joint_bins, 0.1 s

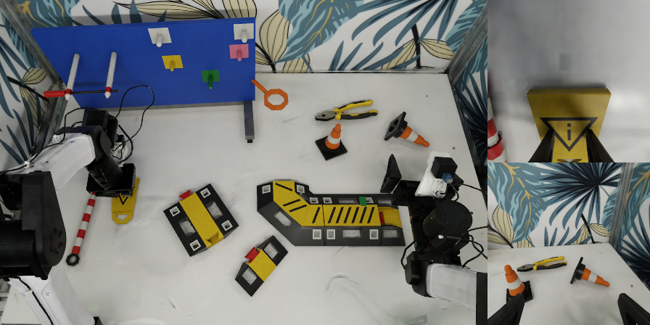R joints -8 82 12 66 -3 1, 366 -343 160, 99 -7 -8, -8 -100 -2, 91. L joints 2 115 76 -51 1 -1, 362 316 21, 0 -1 -100, 5 -100 1, 30. Camera -10 -2 861, 48 2 -88, 1 -100 -2

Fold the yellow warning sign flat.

128 128 128 128 128 128 255 128 128 128 128 128 128 200
